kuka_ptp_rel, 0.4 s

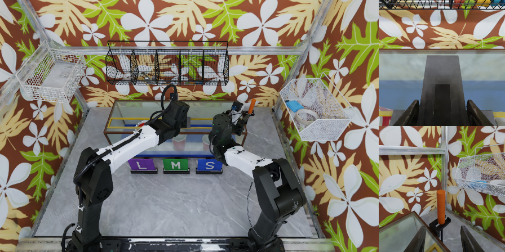R joints 23 97 58 40 67 0, 452 -280 282, 72 -69 0, -69 -72 -1, 43. L joints -40 119 105 -23 -34 -22, 493 3 233, 86 -2 -51, -2 -100 0, 55. Camera -118 -54 895, 63 0 -77, -1 -100 0

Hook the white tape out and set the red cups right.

R: GRIP(44.3)
L: PTP_REL {A1 -0.04, A2 0.08, A3 0.14, A4 -0.03, A5 -0.05, A6 -0.02}
L: GRIP(55.5)
